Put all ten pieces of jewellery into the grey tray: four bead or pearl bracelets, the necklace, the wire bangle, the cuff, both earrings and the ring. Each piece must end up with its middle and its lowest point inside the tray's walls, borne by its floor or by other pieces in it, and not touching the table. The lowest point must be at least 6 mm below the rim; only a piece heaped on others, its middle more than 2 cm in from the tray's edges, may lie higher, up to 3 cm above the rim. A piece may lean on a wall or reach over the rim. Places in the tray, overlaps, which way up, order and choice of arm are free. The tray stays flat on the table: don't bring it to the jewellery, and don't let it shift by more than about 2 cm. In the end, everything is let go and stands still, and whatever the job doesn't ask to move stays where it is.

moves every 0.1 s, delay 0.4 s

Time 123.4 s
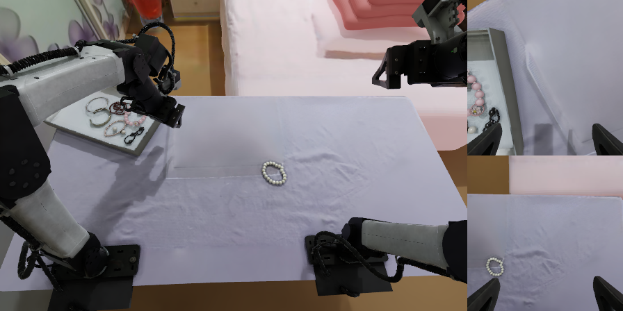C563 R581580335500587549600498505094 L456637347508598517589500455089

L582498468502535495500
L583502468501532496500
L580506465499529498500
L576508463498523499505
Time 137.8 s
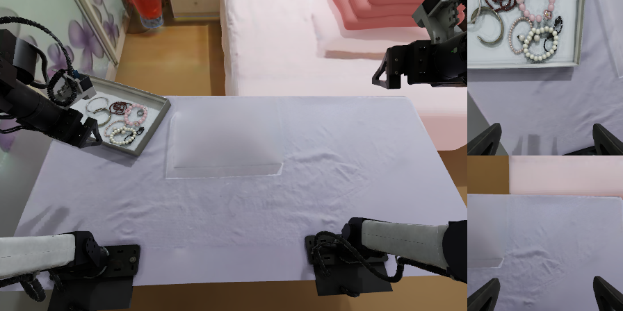C563 R581580335500587549600498505094 L411618322506598518594501466090

hold
hold
hold
hold
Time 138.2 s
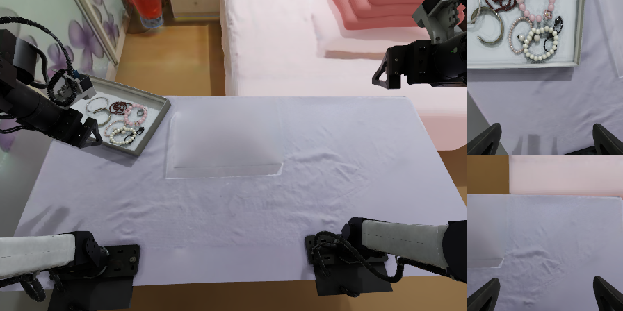C563 R581580335500587549600498505094 L411618322506598518594501466090

hold
hold
hold
hold
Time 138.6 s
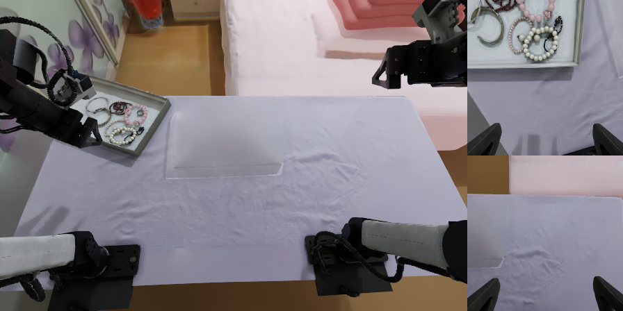C563 R581580335500587549600498505094 L411618322506598518594501466090

done
